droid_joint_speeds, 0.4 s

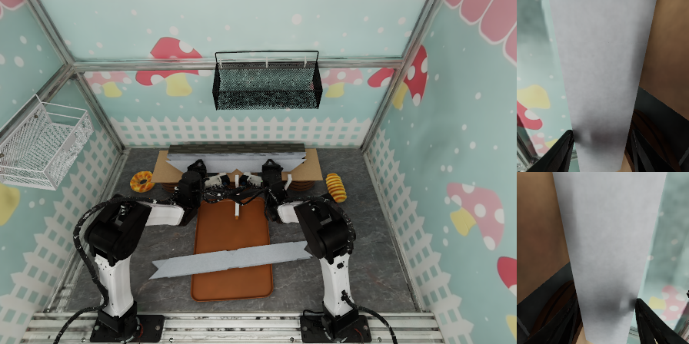R joints 26 118 62 42 24 -83, 526 -122 120, 97 3 -24, 24 1 97, 59. L joints -25 117 59 44 -24 84, 521 144 121, 97 2 -23, -23 -1 -97, 59. Camera -119 -75 894, 63 0 -78, 0 -100 0

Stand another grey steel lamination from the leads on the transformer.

[-0.01, 0.09, 0.03, 0.06, -0.01, -0.01, 0.41, 0.02, 0.09, 0.03, 0.06, 0.02, 0.02, 0.41]
